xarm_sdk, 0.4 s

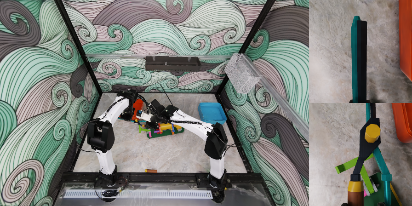R 292 102 168, 18 52 -83, 97 -26 5, 31. L 342 238 146, 5 17 -98, 97 -26 0, 12. Camera -135 54 887, 65 0 -76, 1 -100 1
right.set_servo_cartesian([291.7, 101.5, 168.4, 176.7, -33.4, 76.9])
right.set_gripper_position(276)
left.set_servo_cartesian([341.5, 237.6, 145.5, 179.7, -10.2, 74.9])
left.set_gripper_position(105)

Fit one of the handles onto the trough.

right.set_servo_cartesian([281.4, 86.8, 161.2, 179.1, -29.4, 75.7])
right.set_gripper_position(280)
left.set_servo_cartesian([341.7, 243.1, 146.4, 179.8, -12.2, 75.1])
left.set_gripper_position(0)
